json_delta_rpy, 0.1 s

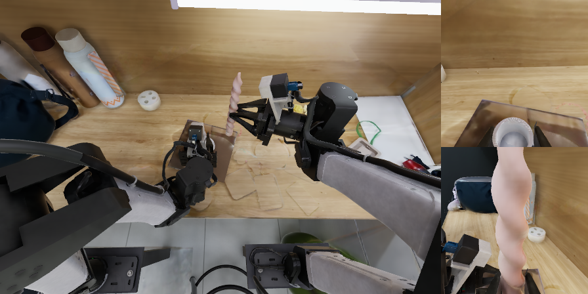R 325 -98 220, 35 94 -5, 94 -35 1, 19. L 344 -8 83, 98 -7 -17, -7 -100 2, 32. Camera 63 -48 547, 47 -3 -88, -2 -100 2

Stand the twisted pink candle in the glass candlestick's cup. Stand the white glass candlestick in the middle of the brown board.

{"right": {"grip": 0.00}, "left": {"position": {"x": -0.2, "y": 0.1, "z": 0.6}, "rotation": {"roll": -0.2, "pitch": -0.2, "yaw": 0.0}, "grip": 0.00}}
